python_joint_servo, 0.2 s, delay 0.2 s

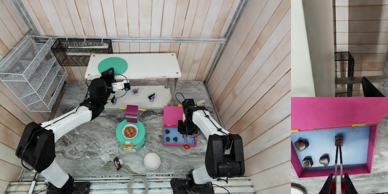R joints 2 87 57 -56 1 11, 263 -299 80, 6 -1 -100, -16 -99 0, 19. L joints -28 97 70 25 -17 89, 495 99 319, 98 -18 -5, -5 0 -100, 69. Camera -118 -57 882, 63 -2 -78, -2 -100 1
right.servo_j([0.028, 1.510, 0.987, -0.969, 0.022, 0.194])
right.gripper.move(0.019)
left.servo_j([-0.480, 1.699, 1.219, 0.428, -0.304, 1.548])
left.gripper.move(0.069)

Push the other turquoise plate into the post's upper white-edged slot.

right.gripper.move(0.013)
left.servo_j([-0.502, 1.667, 1.143, 0.410, -0.334, 1.544])
left.gripper.move(0.070)
